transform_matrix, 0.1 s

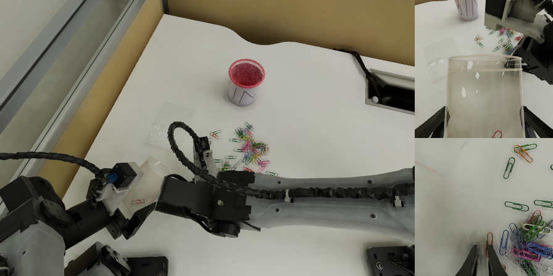R 186 131 19, 49 10 -86, 16 -99 -2, 15. L 159 259 84, 55 -64 -54, -77 -64 -2, 83. Camera 25 143 592, 44 -4 -90, -4 -100 2
right matrix: 0.854 0.162 0.495 0.186 0.130 -0.987 0.099 0.131 0.504 -0.020 -0.863 0.019; gripper: 0.015
left matrix: 0.335 -0.768 0.545 0.159 -0.427 -0.640 -0.639 0.259 0.840 -0.018 -0.542 0.084; gripper: 0.083

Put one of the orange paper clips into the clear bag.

right matrix: 0.859 0.154 0.488 0.189 0.135 -0.988 0.074 0.125 0.494 0.002 -0.870 0.004; gripper: 0.014
left matrix: 0.336 -0.769 0.545 0.159 -0.426 -0.640 -0.640 0.259 0.840 -0.017 -0.542 0.084; gripper: 0.079
